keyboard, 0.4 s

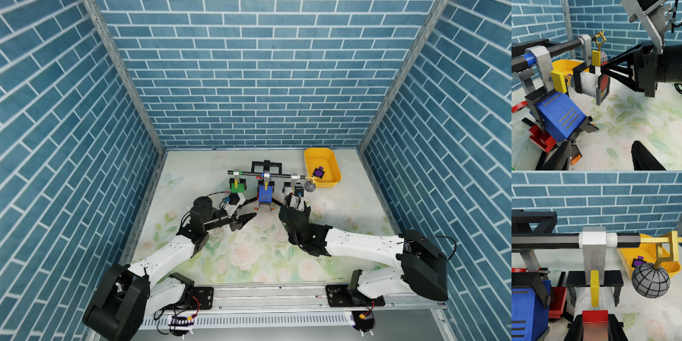R 149 681 432, 8 23 97, 100 -1 -8, 22. L -14 682 381, 90 16 41, 42 0 -91, 55. Camera 877, 1 77 64, 100 -1 0

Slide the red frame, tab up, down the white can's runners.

R> f11 x3 L> x1
